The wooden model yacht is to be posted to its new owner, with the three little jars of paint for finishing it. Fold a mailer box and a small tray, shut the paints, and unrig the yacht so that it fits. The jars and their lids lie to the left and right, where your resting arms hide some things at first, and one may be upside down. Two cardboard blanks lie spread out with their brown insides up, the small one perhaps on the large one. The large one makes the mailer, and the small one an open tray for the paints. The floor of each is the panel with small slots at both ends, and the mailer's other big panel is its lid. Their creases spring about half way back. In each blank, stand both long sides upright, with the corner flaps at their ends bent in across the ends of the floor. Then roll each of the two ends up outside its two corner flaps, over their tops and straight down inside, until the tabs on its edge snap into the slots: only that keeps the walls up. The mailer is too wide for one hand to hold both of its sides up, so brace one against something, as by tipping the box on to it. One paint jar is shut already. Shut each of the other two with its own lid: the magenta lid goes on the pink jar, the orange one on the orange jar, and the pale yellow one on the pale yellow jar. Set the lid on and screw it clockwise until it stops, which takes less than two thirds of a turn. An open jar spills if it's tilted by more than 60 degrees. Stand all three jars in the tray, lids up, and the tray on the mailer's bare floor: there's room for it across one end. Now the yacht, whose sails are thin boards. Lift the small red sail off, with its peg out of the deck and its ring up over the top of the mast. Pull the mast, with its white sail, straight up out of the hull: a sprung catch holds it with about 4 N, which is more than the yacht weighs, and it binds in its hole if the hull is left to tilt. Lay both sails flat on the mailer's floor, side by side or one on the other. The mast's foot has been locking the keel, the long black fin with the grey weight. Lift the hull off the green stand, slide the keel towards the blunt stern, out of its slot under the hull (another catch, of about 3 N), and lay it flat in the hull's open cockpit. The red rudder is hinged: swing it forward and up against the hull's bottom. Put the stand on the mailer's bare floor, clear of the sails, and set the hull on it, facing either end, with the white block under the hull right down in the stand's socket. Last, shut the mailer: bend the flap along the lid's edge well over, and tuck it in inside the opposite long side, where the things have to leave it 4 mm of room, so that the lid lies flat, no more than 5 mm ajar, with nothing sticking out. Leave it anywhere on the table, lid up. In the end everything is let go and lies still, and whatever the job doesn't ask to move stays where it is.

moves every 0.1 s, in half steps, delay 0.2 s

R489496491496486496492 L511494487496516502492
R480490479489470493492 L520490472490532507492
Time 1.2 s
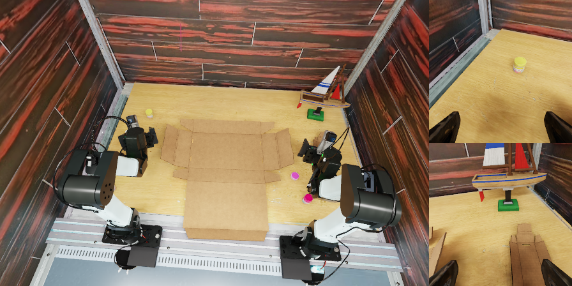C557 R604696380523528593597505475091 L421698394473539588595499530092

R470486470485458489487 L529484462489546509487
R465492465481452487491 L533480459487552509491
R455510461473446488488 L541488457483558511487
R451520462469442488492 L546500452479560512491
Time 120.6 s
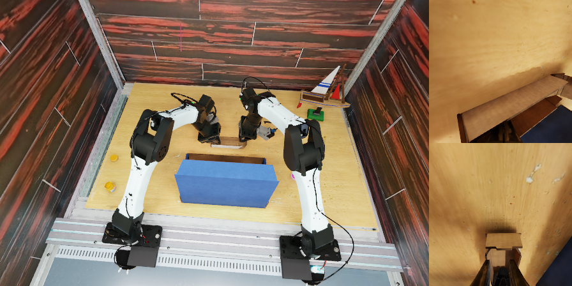C557 R530713394478597502493500400021 L507720394553585495585447495000

R513514491 L483556483491500515500
R521512492 L483556483491500515500
R524506496 L483556483491500515500
R530500500 L483556483491500515500
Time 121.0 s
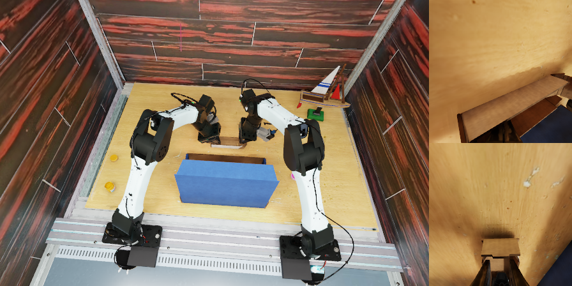C557 R530715393478598500493499400021 L507720394553585495585447495000

R532496502 L483554483491500515500
R530496500 L483556483491500515500
R520488500504496498520 L483556483491500515500
R510482501504496498520 L483556483491500515500
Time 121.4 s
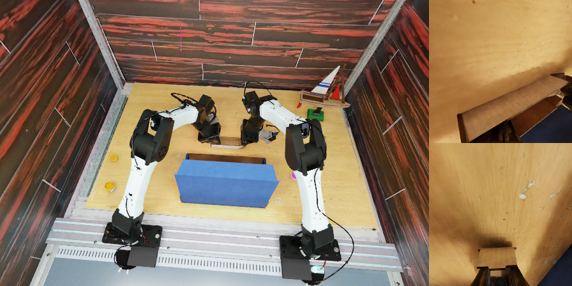C557 R532716392476597499492497400021 L507720394553585495585447495000

R506476500504496498531 L483556483491500515500
R502470500504496498520 L483556483491500515500
R502470502504496498511 L483556483491500515500
R502470504506496498500 L483556483491500515500
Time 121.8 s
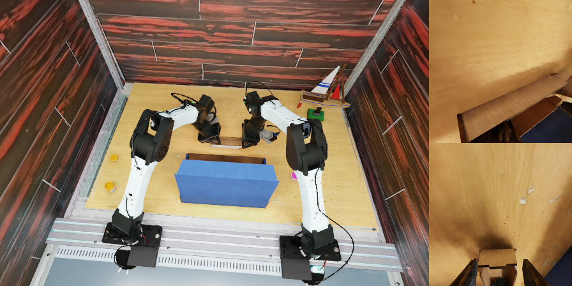C557 R533716392476597499492497400055 L507720394553585495585447495000

R504474504506498498500 L483556483491500515500
R506478502 L483556483491500515500
R506478502 L483556483491500515500
R506478502 L483556483491500515500
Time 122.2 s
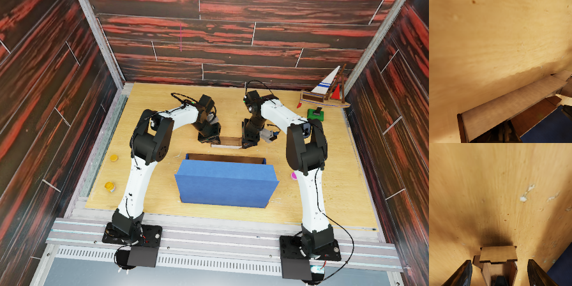C557 R533716393476597499492497400060 L507720394553585495585447495000

R506478502 L483556483491500515500
R504478502 L483556483491500515500
R502480502 L483556483491500515500
R500488502 L483556483491500515500
L483556483491500515500
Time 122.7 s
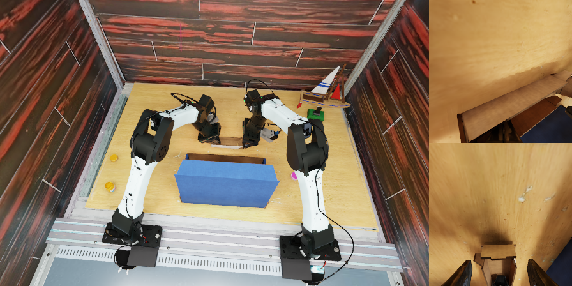C557 R534714393477597500492498400060 L507720394553585495585447495000

L483556483491500515500
L483556483491500515500
L483556483491500515500
R492510501 L483556483491500515500
R488516501 L483556483491500515500
R484518501500498500500 L483556483491500515500
R482522501 L483556483491500515500
R484528503 L483556483491500515500
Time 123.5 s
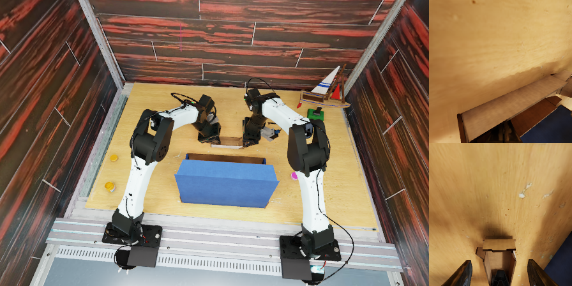C557 R533712393477597501493500400060 L507720394553585495585447495000

R488534505 L483556483491500515500
R490540505 L483556483491500515500
R494542502 L483556483491500515500
R494542498 L483556483491500515500
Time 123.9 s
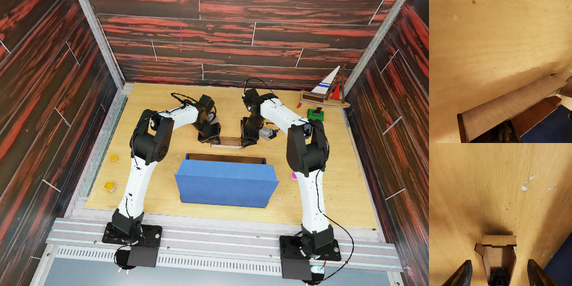C557 R531712393477597502495501400060 L507720394553585495585447495000

R496542496494502498500 L483556483491500515500
R498542494492502499500 L483556483491500515500
R497542492492502497500 L483556483491500515500
R497542492492502497500 L483556483491500515500
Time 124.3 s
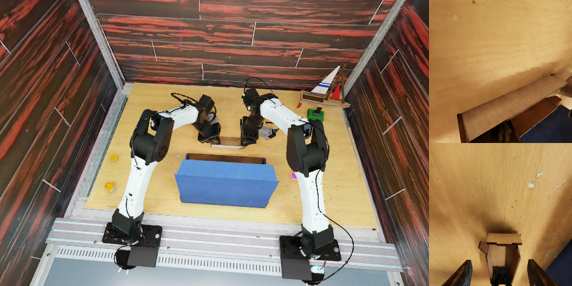C557 R531712394476597504495503400060 L507720394553585495585447495000

R498534494494502498500 L483556483491500515500
R498520496 L483556483491500515500
R500506498 L483556483491500515500
L483556483491500515500
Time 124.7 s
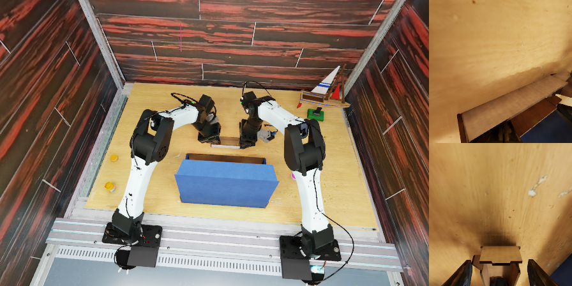C557 R531717393477597501495500400060 L507720394553585495585447495000

L483556483491500515500
L483556483491500515500
L483556483491500515500
R502500500499500492491 L483556483491500515500
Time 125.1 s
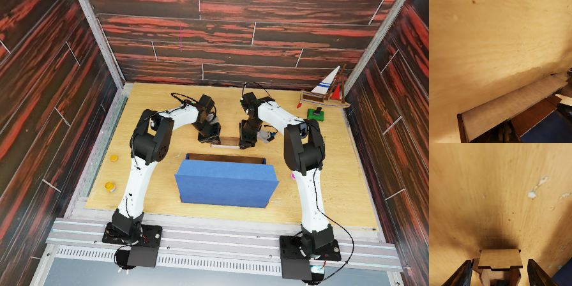C557 R531718393477597501494500400060 L507720394553585495585447495000

R504502500499500484491 L483556483491500515500
R504500500499500486488 L483556483491500515500
R506500498497500490492 L483556483491500515500
R510498497498500494500 L483556483491500515500
R510496499 L483556483491500515500
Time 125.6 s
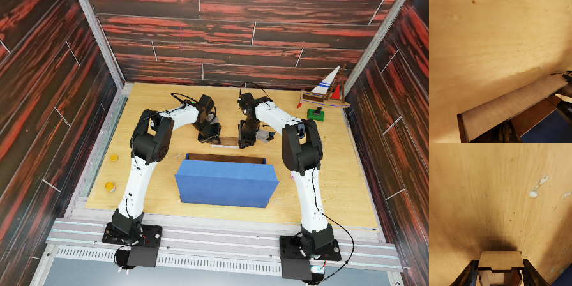C557 R530719393481598501494500400047 L507720394553585495585447495000

R508500499498500494495 L483556483491500515500
R504504498498500494495 L483556483491500515500
R504506500 L483556483491500515500
R506508500 L483556481491500515500
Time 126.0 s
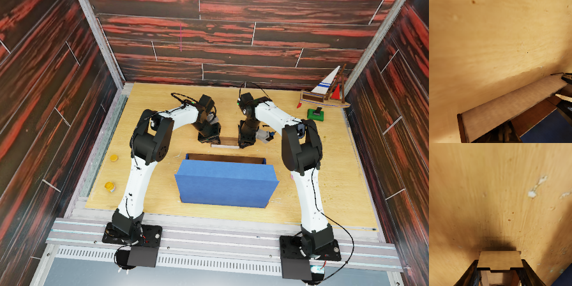C557 R530719393482598501494500400042 L507720394553585495585447495000

R506508500 L483556483491500515500
R506508500 L483556483491500515500
R504506500498500496494 L483556483491500515500
R504506500498500496494 L483556483491500515500
R502504500498500496485 L483556481491500515500
R502504498498500496485 L483556481489500515500
